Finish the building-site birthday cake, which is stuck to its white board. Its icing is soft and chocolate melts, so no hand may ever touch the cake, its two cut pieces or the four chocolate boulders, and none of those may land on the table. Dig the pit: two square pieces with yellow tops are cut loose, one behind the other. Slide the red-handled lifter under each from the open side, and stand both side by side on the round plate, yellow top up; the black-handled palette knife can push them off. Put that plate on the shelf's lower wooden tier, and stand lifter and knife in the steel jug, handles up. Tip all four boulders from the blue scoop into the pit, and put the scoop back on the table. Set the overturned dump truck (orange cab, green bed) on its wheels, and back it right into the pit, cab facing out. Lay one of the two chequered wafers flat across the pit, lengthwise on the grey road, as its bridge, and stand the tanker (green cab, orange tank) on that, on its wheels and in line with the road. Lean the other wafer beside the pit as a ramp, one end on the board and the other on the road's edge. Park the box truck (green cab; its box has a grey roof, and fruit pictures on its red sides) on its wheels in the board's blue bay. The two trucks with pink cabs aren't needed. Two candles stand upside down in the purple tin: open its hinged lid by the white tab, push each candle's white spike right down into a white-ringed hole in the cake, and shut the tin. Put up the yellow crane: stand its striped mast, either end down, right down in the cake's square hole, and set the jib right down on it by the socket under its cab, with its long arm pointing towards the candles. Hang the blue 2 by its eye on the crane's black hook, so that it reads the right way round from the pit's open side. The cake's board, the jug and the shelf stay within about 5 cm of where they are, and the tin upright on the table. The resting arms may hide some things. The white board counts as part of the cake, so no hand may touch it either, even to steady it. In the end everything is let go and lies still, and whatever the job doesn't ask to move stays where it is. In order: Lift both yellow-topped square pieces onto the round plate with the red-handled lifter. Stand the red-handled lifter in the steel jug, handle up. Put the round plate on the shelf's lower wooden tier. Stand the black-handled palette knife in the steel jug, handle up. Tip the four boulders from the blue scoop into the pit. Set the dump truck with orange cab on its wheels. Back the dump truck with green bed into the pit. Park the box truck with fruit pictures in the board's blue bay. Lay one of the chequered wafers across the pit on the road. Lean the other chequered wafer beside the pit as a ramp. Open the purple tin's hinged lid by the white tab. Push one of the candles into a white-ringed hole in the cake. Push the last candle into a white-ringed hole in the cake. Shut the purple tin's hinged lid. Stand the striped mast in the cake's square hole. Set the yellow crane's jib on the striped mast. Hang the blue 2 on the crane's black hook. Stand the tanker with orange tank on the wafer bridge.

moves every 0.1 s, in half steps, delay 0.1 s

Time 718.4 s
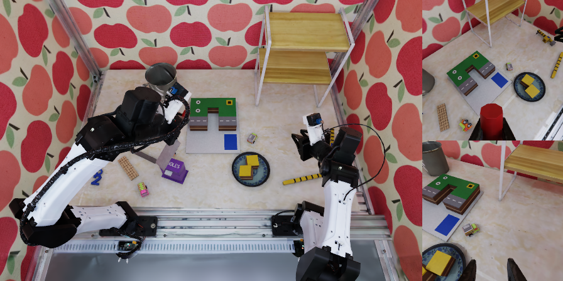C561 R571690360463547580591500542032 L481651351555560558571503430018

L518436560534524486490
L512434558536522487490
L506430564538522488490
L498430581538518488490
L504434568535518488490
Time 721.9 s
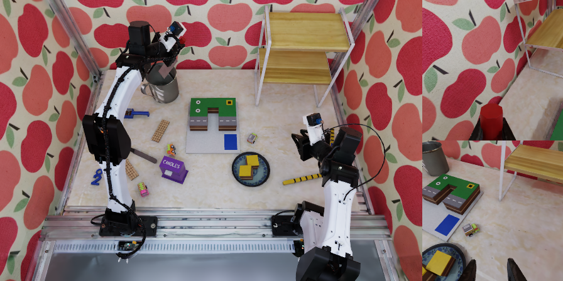C561 R571690360463547580591500542032 L473662439562533571560538430018

L530476509523506493490
L530484509520506494490
L528484508518506494490
L526480507518506494490
L525480506519506495490
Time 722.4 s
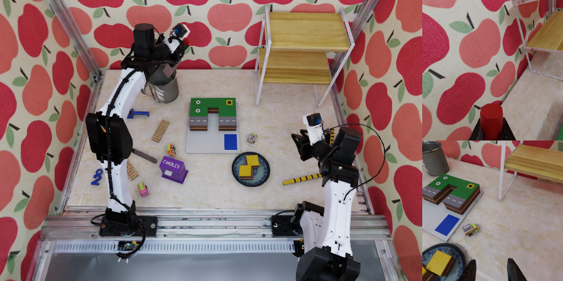C561 R571690360463547580591500542032 L476664440563531571560539430018

L525480506519506495490
L523478505519506495490
L520474505518506494490
L517470503518506494490
L513468501518506494490
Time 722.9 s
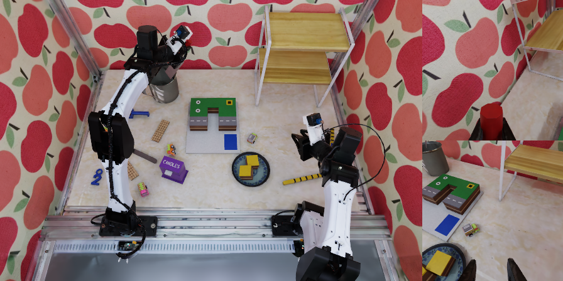C561 R571690360463547580591500542032 L478666441564530571560539430018

L513466501519506495490
L514464499519506495490
L514466499516506496490
L513466498515504498490
L508468498514504497490
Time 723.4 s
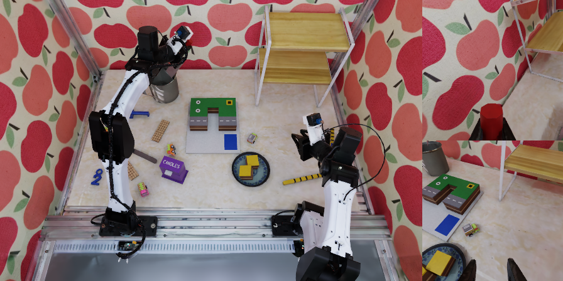C561 R571690360463547580591500542032 L479666441564528571560541431018

L504476498508504498490
L500484496505502499490
L498488496
L497490498
L497490498
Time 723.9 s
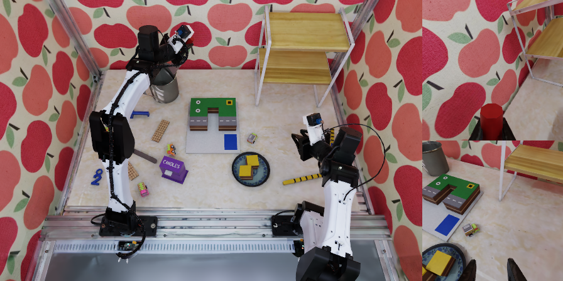C561 R571690360463547580591500542032 L480663441566524571559543431018

L497492498
L497492498
L497492498
L497492498
L497492498
L498492496
L499492497
L499492497
L499492497
L498494496
L499494497
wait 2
L499506502
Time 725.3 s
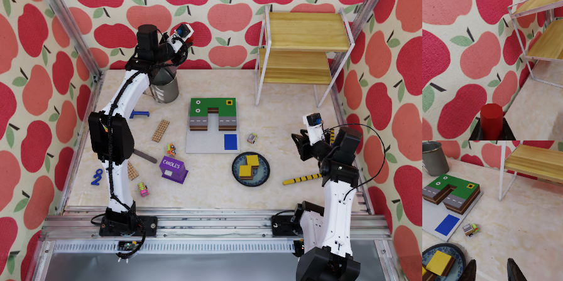C561 R571690360463547580591500542032 L480662441566523571559543432018

L498506503
L499504502
L501504503
L490516505504502500490
L479526511508502498490
L470552515508504498490
L457566516508502498490
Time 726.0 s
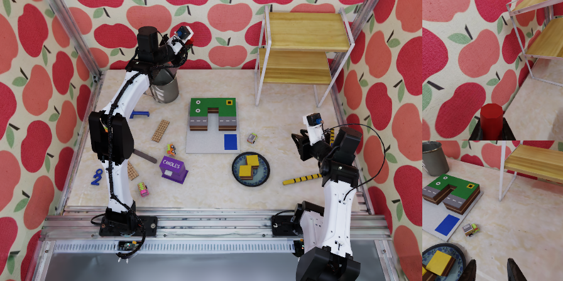C561 R571690360463547580591500542032 L480664441566523571559543431018

L463548515510502499490
L467550513510504499490
L471552513508504498490
L478552510505506499490
L473566514
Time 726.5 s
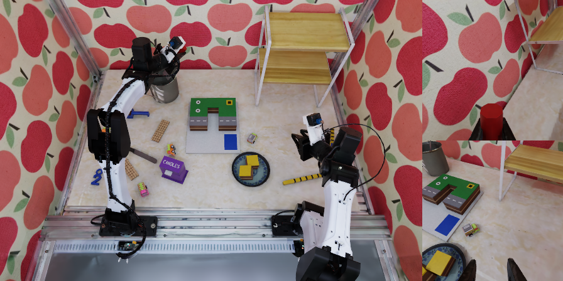C561 R571690360463547580591500542032 L472675443566522572559544432018

L472574516
L468594518500502500490
L467606520
L476596516495502501490
L480584514495502501490
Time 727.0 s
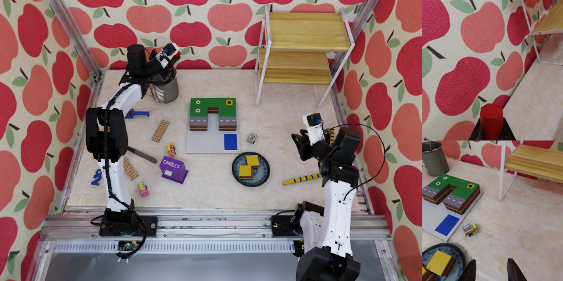C561 R571690360463547580591500542032 L466681444566520573559545434018

L484572511
L485570510
L485576510493502500490
L486578508491502499490
L488574509491502499490
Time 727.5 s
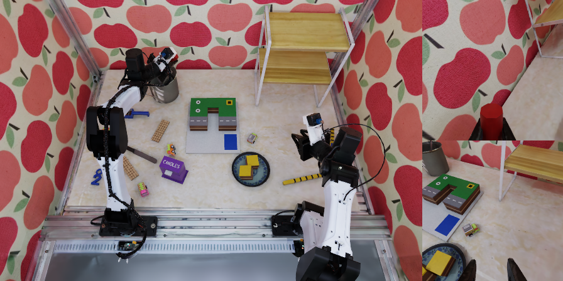C561 R571690360463547580591500542032 L462687445565521573559546434018

L489572507493502500490
L486570508493502500490
L486572508491502499490
L487570506491502499490
L491566504491502499490
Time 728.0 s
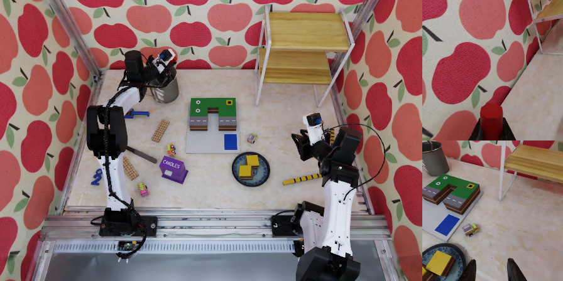C561 R571690360463547580591500542032 L461690446565521573560545434018

L495562504493502500490
L496558502493502500490
L498558503493502500490
L498558503493502500490
L496552502493502500490
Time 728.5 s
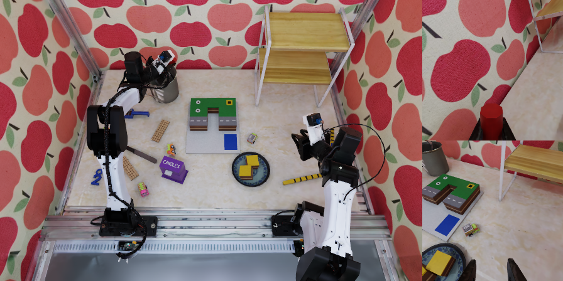C561 R571690360463547580591500542032 L460692446565521573560545433018

L497536501
L497508501
L500490500
L502486501
L502488501
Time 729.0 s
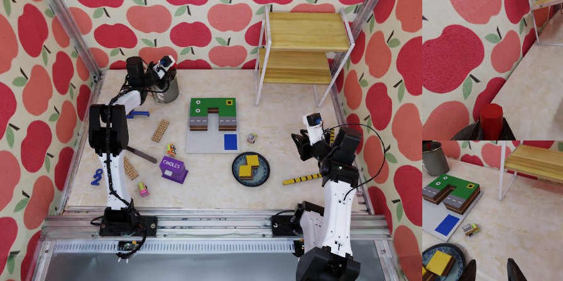C561 R571690360463547580591500542032 L460699446566524571559543431018

L500490500
L500492500
L500492500
L500492500
L500492500
L500492500
L500492500
L500492500
L500492500
L500492500
L500492500
L500492500
L500492500
L500492500
R494516491487496506500 L500496500500500500517
R487534483474494512500 L500500500500500500517
R485550479463492519500 L500500500500500500514
R485558475456490523500
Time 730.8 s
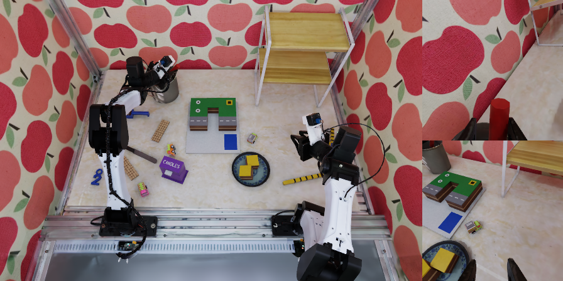C561 R570693359460551576590506543032 L460699446566524571559543431033

R485558475453490523500 L493492489496500500500
R483556474453490523500 L487482476494502499500
R482556473453490523485 L473464460494498499500
R481556470455490524485 L465454446492496498500
R483550471458490524491 L462474428486490496500
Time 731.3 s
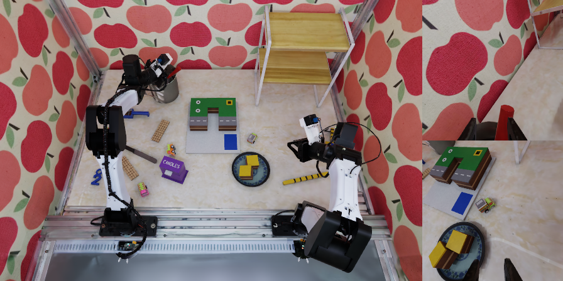C561 R569705357450565557586532540022 L457693444566522572559544433034

R483546471460490523500 L465496418481488493500
R483534474467490520500 L473522425476488493500
R482530475470492519500 L473536428473486491500
R482528475471492517500 L470544426470482491500
R483530474470492519500 L467548415468480490500
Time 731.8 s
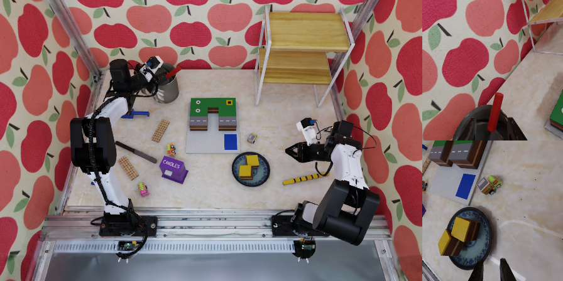C561 R568714355441570539580549534018 L452686429563523574564540434034

R484520476476494516500 L474538438475482492500
R484520476475494518500 L474538438475482492500
R484522476473494518500 L473544432470482491500
R483528474467492520500 L469556416466480491500
R483522474473494518500 L474548435469484493500
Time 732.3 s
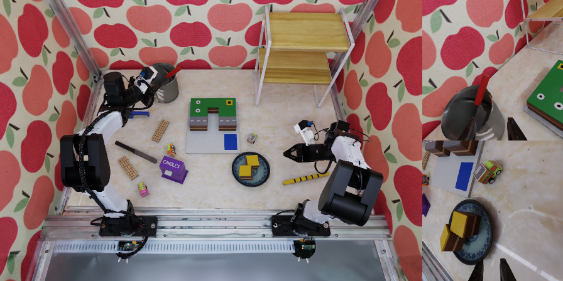C561 R568720354435571528576559528018 L448687415558527577570531436034

R483520471473494518500 L475546433469484493500
R481520470470494519500 L475554429467484492500
R481526470466494522500 L472564411461482491500
R481518470470494519500 L477558430467484492500
R479516469471494520500 L477554430467484492500
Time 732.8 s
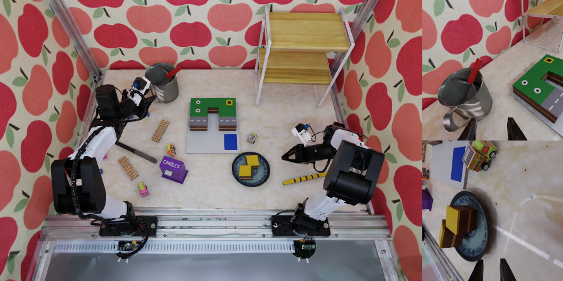C561 R567727353430570515571567520018 L444687400554532578576523439034

R480518471470494519500 L476560424466484491500
R478524470466494522500 L470566410461482491500
R479516469470494519500 L477558430467484492500
R480510467473496518500 L478556428467486492500
R480506467473496518500 L478560424466486491500
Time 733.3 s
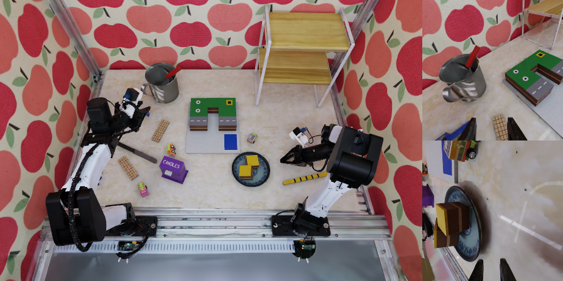C561 R567733353425566506567574512018 L440686387549535580580516443034

R478510466470496519500 L474564407464484490500
R478506466474496517500 L478552405465484488500
R478496466479498515500 L480550413467486489500
R479486469483498513500 L484554425465488488500
R481486470484498511500 L490560435466492487500
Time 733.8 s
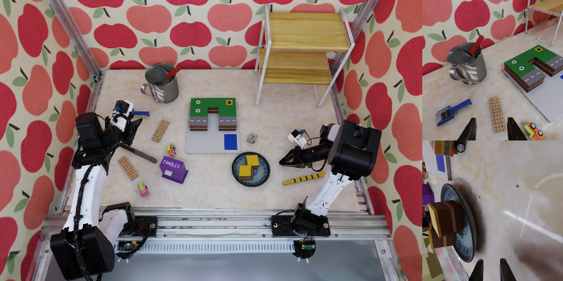C561 R567736352423564501564576508018 L434684372542538583586512451034

R481486470484498511500 L496564449466494487500
R481486470484498511500 L498560457470496489500
R482486473486498512500 L497554463474496489500
R484490476488498509500 L495550469476496490500
R488494481489498507500 L496548472477496491500
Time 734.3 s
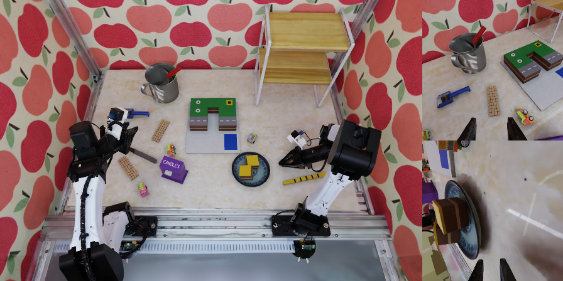C561 R566735350421562498562579506018 L432685365539541583589508455034

R492496486492500505500 L498546473477498491500
R496500491 L497544475479496492500
R499500495 L497542475482496491500
L500542481482500491500
L501544487482500491500
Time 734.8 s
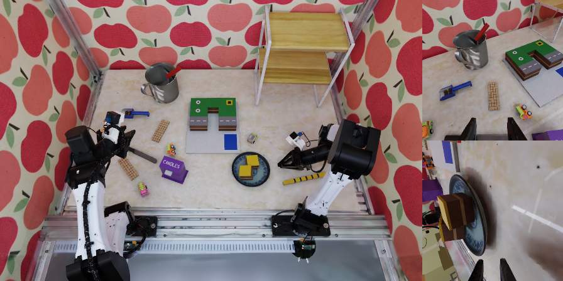C561 R564734349420559496559580503018 L430684361536541584590507458034

L503548490479502492500
L505548491481502493500
L504546493481502493500
L506544494481502493500
L503540495484502492500
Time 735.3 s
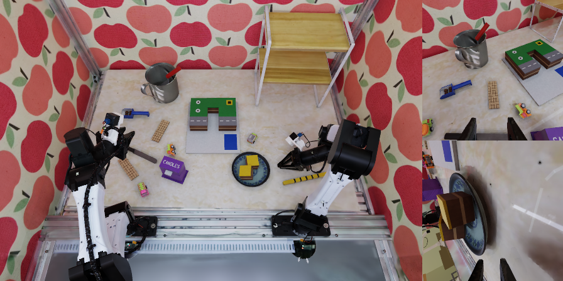C561 R564734348419559495559581502018 L430685360536542583590505458034

L503528495489500496500
L502514497
hold
hold
hold
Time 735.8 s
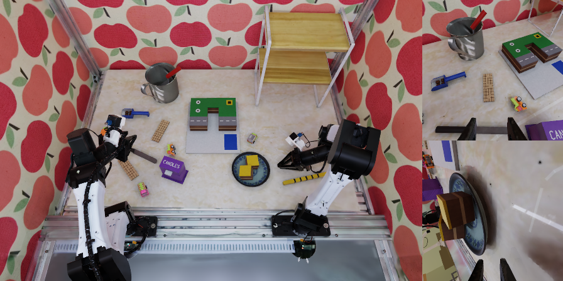C561 R564734348419559495559581502018 L430690359538547580590500457034

R482510503
R466516503
R457520505
R467514513
R485506521507504497500
R498500522509504496500
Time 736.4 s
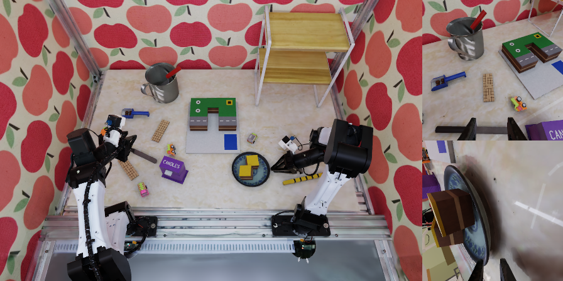C561 R558737346419559492559581501018 L430690359538547580590500457034

R492502521509506496500
R486504520508506498500
R481504519508506498500
R489502522510506499500
R490500520510504499500
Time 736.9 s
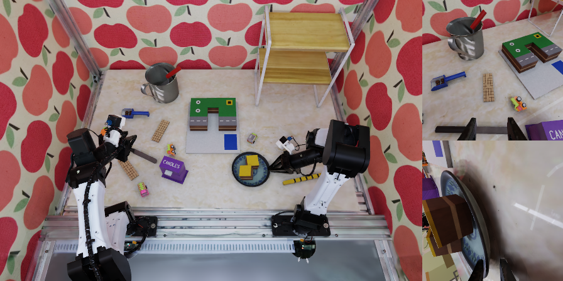C561 R555739347420559493559580501018 L430690359538547580590500457034

R488498516508502498500
R484496511507500500500
R485496510505500499500
R491496511505502499500
R496496514507502500500
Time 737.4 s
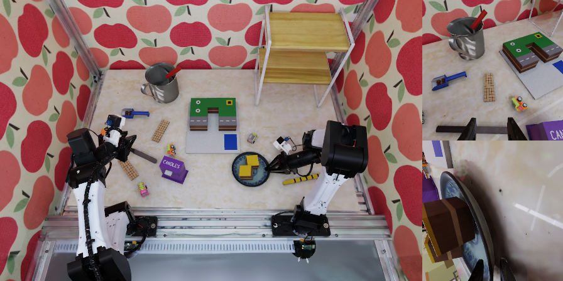C561 R553740347420559493559581501018 L430690360537547580591501457034

R499496513508502498500
R499496513508500498500
R499496513508500498500
R501496514508500498500
R502496513505502499500
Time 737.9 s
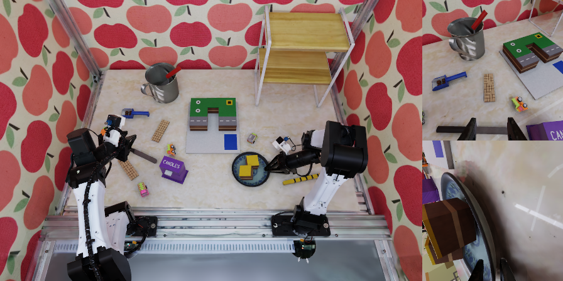C561 R552740347420559494559581501018 L430690360537547580591501458034

R501496510
R501498505
R500498504
hold
hold
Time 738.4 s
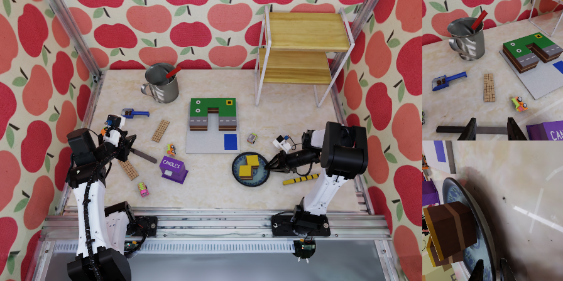C561 R552739348420560495560580502018 L430690360537547580591501458034

R499498502502500501482
R499498502502498501482
R499498502502498501495
hold
hold
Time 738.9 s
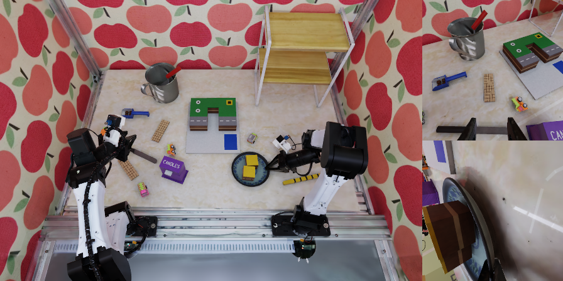C561 R552739348420560496560580502005 L430690360537547580591501458034

hold
hold
hold
hold
hold
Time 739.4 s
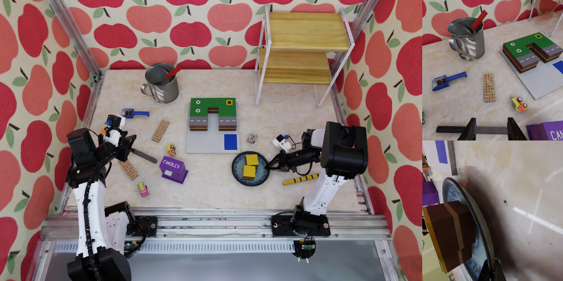C561 R553739349420560496560580504005 L430690360537547580591501458034

hold
hold
hold
hold
hold
hold
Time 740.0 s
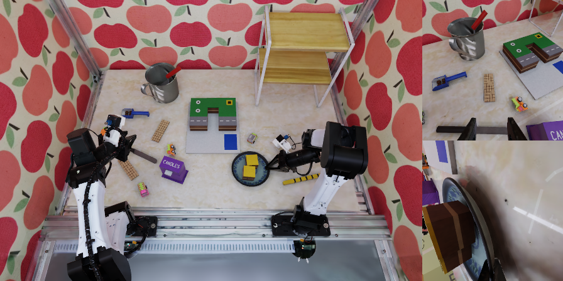C561 R552739348420560495560580504004 L430690360537547580591501458034

hold
R499486497
R499474495496500500497
R499460497
R501450503500502500497
R503448507503506499497
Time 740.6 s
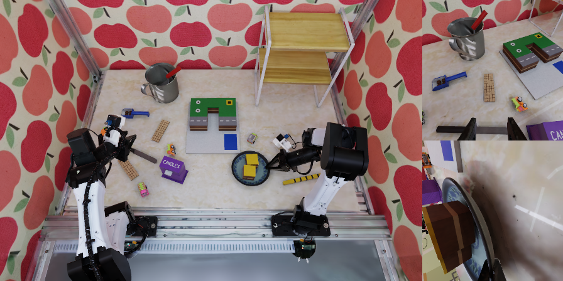C561 R552736348420560494560580503004 L430690360537547580591501458034

R505452508500510500497
R511458516500520500497
R515462525499528502497
R522464534499538502497
R524466538499542502497
